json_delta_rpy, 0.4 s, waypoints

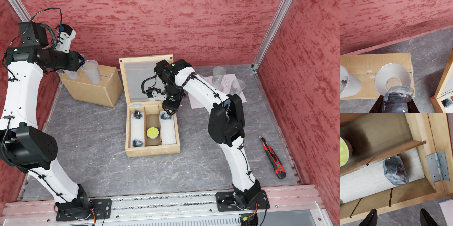R 375 -52 112, 2 7 -100, 95 -32 -1, 49. L 488 300 314, 70 -28 -65, -34 -94 4, 27. Camera -114 -22 821, 55 -2 -83, -5 -100 -1

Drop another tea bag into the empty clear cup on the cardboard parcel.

{"right": {"position": {"x": 5.8, "y": 21.7, "z": -38.4}, "rotation": {"roll": -0.7, "pitch": 0.6, "yaw": 0.4}, "grip": 0.52}, "left": {"position": {"x": 43.1, "y": -2.9, "z": -6.3}, "rotation": {"roll": 0.1, "pitch": -3.6, "yaw": 1.6}, "grip": 0.00}}
